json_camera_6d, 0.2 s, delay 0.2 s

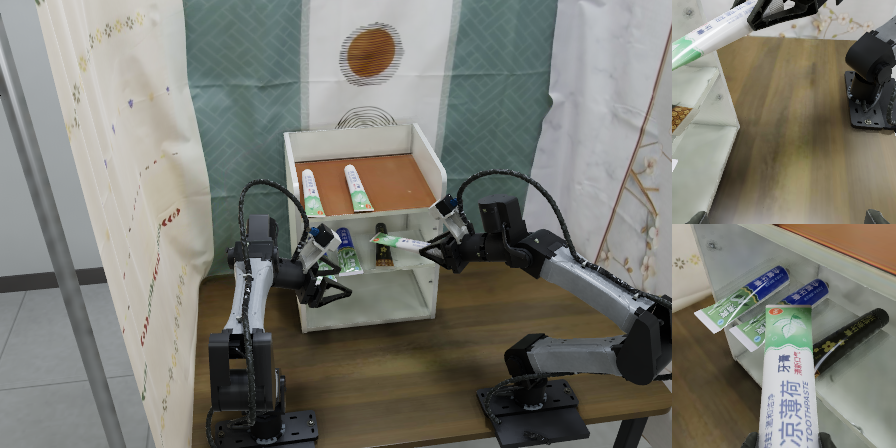R 192 51 1353, -76 4 65, 56 -47 69, 29. L 8 113 1286, 90 16 42, 28 54 -80, 71. Camera 1061, -1 -83 -55
{"right": {"position": [0.192, 0.051, 1.353], "rotation": [-0.330, -0.883, -0.332, 0.558, -0.467, 0.686], "gripper": 0.029}, "left": {"position": [0.008, 0.113, 1.286], "rotation": [0.348, -0.830, -0.436, 0.277, 0.535, -0.798], "gripper": 0.071}}

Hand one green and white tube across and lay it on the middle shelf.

{"right": {"position": [0.198, 0.022, 1.385], "rotation": [-0.171, -0.935, -0.310, 0.846, -0.301, 0.441], "gripper": 0.000}, "left": {"position": [0.002, 0.116, 1.283], "rotation": [0.360, -0.847, -0.392, 0.336, 0.509, -0.792], "gripper": 0.070}}
